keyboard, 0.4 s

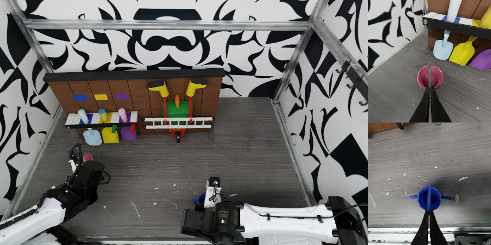R 88 760 248, -5 82 57, 99 11 -7, 5. L -355 760 398, -40 47 79, 88 -4 47, 4. Camera 870, 1 78 63, 100 -2 0

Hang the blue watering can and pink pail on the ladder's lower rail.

R> d16 r10 w44 k3 l2 x5 L> d46 r12 w14 k1 e7 x4
